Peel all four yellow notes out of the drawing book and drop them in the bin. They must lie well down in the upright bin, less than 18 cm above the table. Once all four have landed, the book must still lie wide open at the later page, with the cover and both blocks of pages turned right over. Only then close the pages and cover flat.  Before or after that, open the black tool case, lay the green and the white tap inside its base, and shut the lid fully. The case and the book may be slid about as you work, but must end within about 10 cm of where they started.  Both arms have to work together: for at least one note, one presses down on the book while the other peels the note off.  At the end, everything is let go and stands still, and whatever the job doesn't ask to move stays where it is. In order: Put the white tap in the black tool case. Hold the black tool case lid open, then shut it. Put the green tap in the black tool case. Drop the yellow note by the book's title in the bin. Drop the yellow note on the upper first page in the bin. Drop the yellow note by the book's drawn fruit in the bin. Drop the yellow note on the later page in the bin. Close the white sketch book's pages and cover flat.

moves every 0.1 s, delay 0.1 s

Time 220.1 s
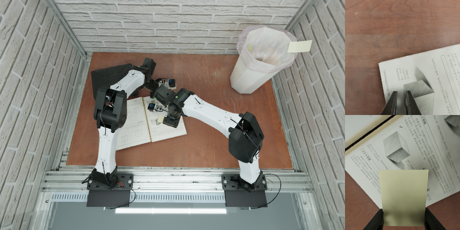C567 R503687326483598513530493595050 L494705363555583495500495400018

R529460517517510515500 L470430489512490520510
R529464516517510514500 L469430490513490521506
R530463516517511514500 L466436487512489522508
R530461517518511514500 L464441485512488523506
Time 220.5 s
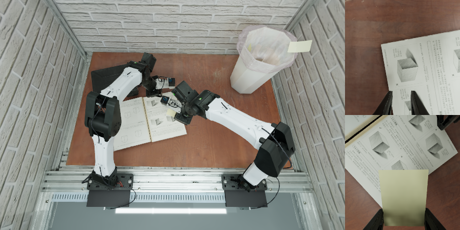C567 R514678329473593526540486591050 L487691360535593507507505400030

R530460517518511515500 L463443483512488523509
R531460516518511515500 L462441483512488523506
R531461515518511515500 L462441481514487523509
R531461515517511514500 L461441480515487523506
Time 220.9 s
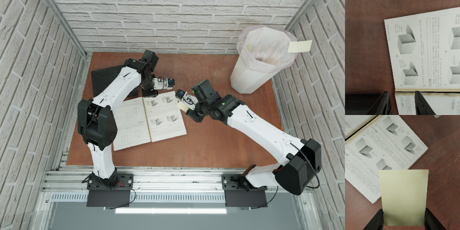C567 R526668332467584542552479583050 L478681355510598515513514402041

R531461515517511514500 L462441477517487522510
R531461515517510515500 L462444473518487522507
R531462513517510515500 L462452467520487521511
R530462512517509515500 L464457465523488520507
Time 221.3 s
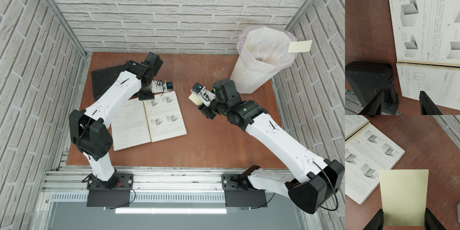C567 R538659336464574557564475573050 L471671346485595527516529406054

R529461513517509515500 L468465462525489516510
R529462513516509515500 L473469464528490512507
R530462514516509514500 L479477467530492507508
R530462513516509514500 L485482470531493503505
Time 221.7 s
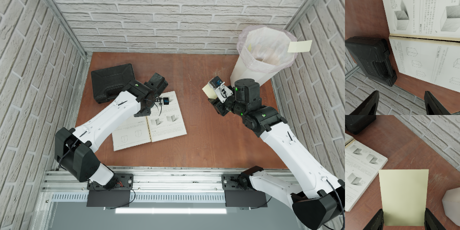C567 R549651339464564568574474563050 L464670332467587537511543410065

R530462514515509513500 L490488473531494499507
R530462514515509513500 L495491475531495497500
R530463515514509513500 L498495477530496494505
R530463515514509512500 L500497478530496492500
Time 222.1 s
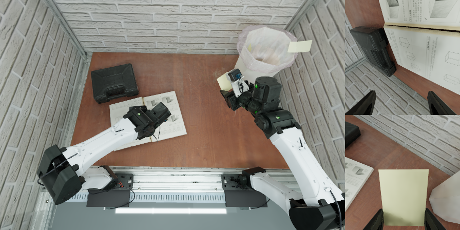C567 R562643345468552579584477549050 L462675317461573556505562421073

R530463516514509512500 L501499478529497490505
R530461517514510511500 L503500478528497489500
R530459520513510511500 L503502477528497488505
R531458523513510510500 L503503476527497488500
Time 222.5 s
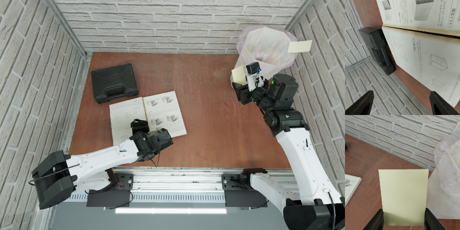C567 R573639349473545585591482538050 L464682308464563569502574433079

R531459526511511509500 L503506476526497488505
R531463527509512508500 L501508475525497489500
R530465528507512507500 L500508474524497489505
R531469530505513507500 L499508473524498488500
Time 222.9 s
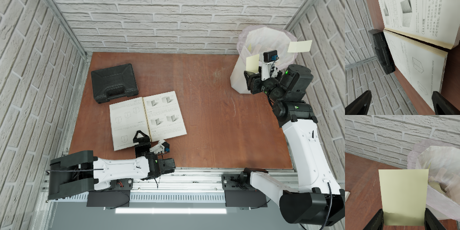C567 R583632357481541589596488526050 L466690297468550581500585448085

R532474531502514506500 L497508483521498487500
R532480532499516505500 L494509494519498487500
R532486532495516504500 L494507509513497487500
R532490532493517504500 L496506519509498489500
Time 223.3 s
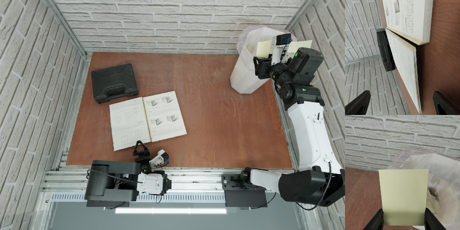C567 R593626370491542590599494513050 L464699291470535589501593464087

R533493531492517503500 L502501517506500489500
R531495528491517503500 L506498511504501491500
R500500500500500500500 L500500500500500500500
R500500500500500500500 L500500500500500500500
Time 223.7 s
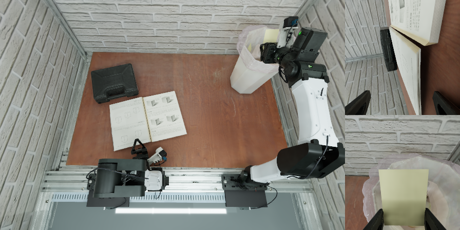C567 R601626382501550587600497501050 L463699294471530591502595469087

R498497495
R502479503506500499500
R501482502506500499500 L498502499498497498500
R500488501505500499500 L498502499497497498500
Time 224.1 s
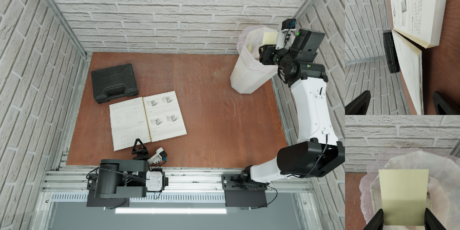C567 R600628380499552586600498502050 L464698294473528592500596471087

R501489501504500499500 L498502499497497498500
R501489501504500499500 L498502499497497498500
R501489501504500499500 L498502499497497498500
R500489501504500499500 L498502499497497498500
R500490501504500499500 L498502499497497498500
R500490501504500499500 L498502499497497498500
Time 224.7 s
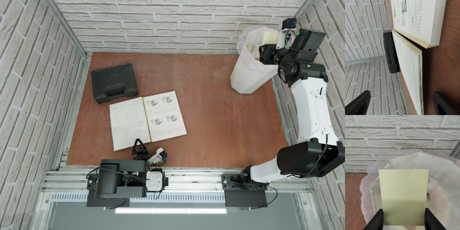C567 R600627380499551586600497502050 L464698294473528592500596471087

R500492500 L498502499497497498500
R500494499 L498502499497497498500
R500496498 L498502499497497498500
R500497498 L498502499497497498500
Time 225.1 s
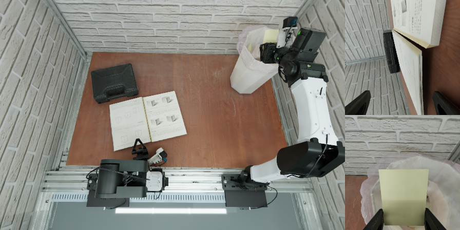C567 R600626381500549587600497502050 L464698294473528592500596471087

R500498498 L498502499497497498500
L498502499497497498500
L498502499497497498500
R500503500 L498502499497497498500
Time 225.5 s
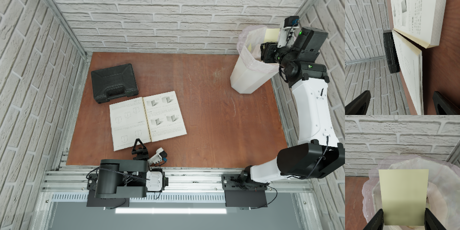C567 R600624380500547588600496502050 L464698294473528592500596471087

R500503500 L498502499497497498500
R500503500 L498502499497497498500
R509504508496505501500 L498501500497497498500
R516504514493509502500 L499499501497496497500
R516505516493509502500 L499499501497496497500
R518514515490510503500 L499500502496495494500
